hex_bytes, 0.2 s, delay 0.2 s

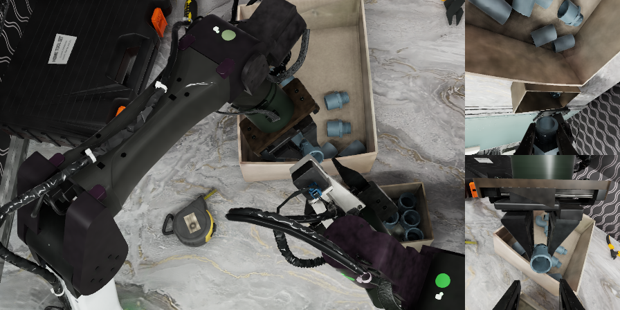R 23 682 228, -34 42 84, 81 -33 49, 41. L 0 701 282, 45 87 -20, 82 -31 48, 23. Camera 868, -14 92 36, 99 15 0

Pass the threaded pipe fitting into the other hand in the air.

80B8208D782087C8188F4800800800800800800DEB
